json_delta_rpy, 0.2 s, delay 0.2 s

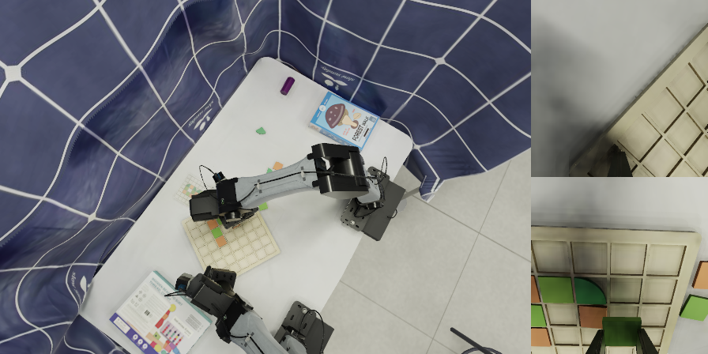R 295 12 48, 1 -2 -100, -46 -89 1, 24. L 259 200 20, 45 -12 -88, 28 -92 27, 0. Camera 158 94 974, 14 -22 -97, -85 -53 0

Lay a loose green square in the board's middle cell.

{"right": {"position": {"x": -2.4, "y": 10.7, "z": -3.1}, "rotation": {"roll": 0.1, "pitch": 0.5, "yaw": -0.4}, "grip": 0.20}}
